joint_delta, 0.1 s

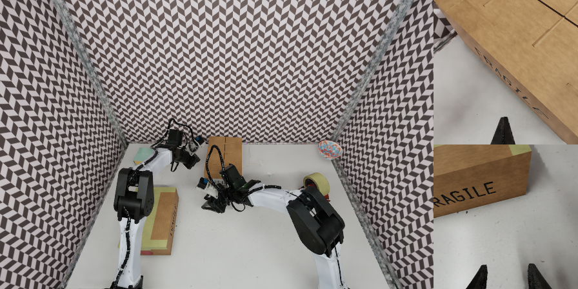R joints 40 119 79 -9 -31 -24, 337 94 73, 9 75 -66, 97 -21 -11, 40. L joints -9 133 109 -30 26 32, 561 146 76, 44 -51 -74, -76 -66 1, 0. Camera -91 28 856, 70 3 -72, 2 -100 -1

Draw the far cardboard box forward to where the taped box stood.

R402440484457459472485 L489539545499483492501
